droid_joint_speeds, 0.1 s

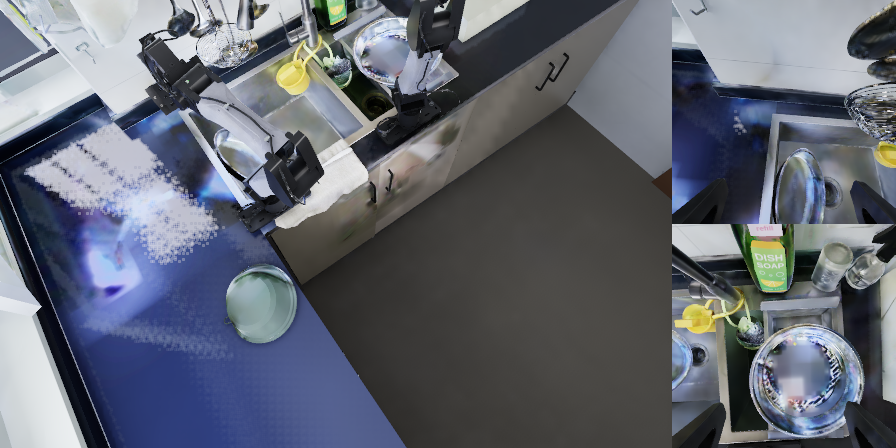R joints -20 76 95 -84 -6 -15, 262 -301 289, 43 -3 -90, -6 -100 1, 89. L joints 15 50 59 -46 13 5, 275 271 273, 79 0 -61, 5 -100 6, 90. Camera -511 305 1006, 34 -16 -93, -57 -82 -6

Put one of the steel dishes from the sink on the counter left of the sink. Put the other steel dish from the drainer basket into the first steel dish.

[-0.92, 0.10, -0.57, 0.02, -0.35, -0.43, 0.15, -0.31, 0.02, -0.51, -0.04, -0.41, -0.77, 0.12]
